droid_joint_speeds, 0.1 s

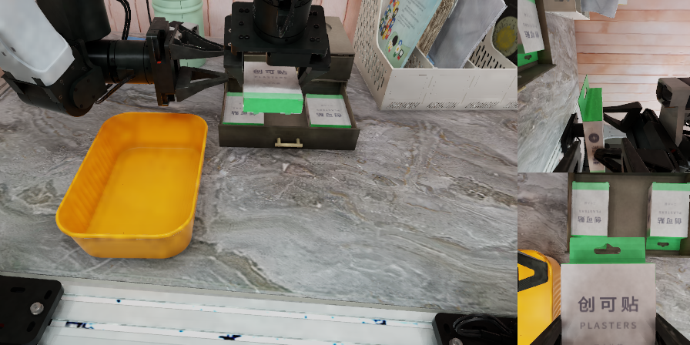R joints 55 102 90 -62 17 47, 261 -10 165, 37 6 -93, 11 -99 -2, 71. L joints -15 105 32 74 69 -91, 298 60 162, 10 -99 -1, 1 0 100, 35. Camera -163 -16 397, 73 3 -69, 7 -100 3

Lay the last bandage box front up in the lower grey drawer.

[-0.37, 0.22, -0.10, 0.44, -0.14, -0.38, 0.26, 0.41, -0.55, -0.57, 0.04, -0.11, -0.04, 0.62]
